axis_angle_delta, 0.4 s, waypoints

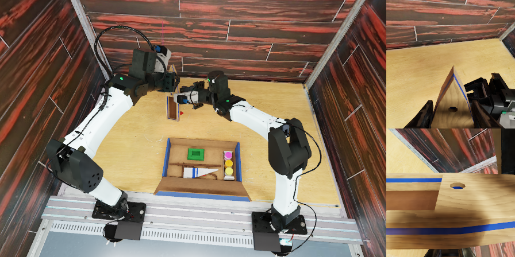R 432 99 248, 41 86 -30, 55 3 83, 20. L 418 130 328, 73 -41 -56, -33 -91 24, 46. Camera -159 16 883, 55 3 -84, 7 -100 1

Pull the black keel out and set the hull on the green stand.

right position: -0.3 -0.2 -2.4; rotation: -0.73 0.67 -0.11 4.2; gripper: 0.6
left position: 0.2 -0.1 2.1; rotation: -0.48 -0.88 0.02 3.7; gripper: 2.8
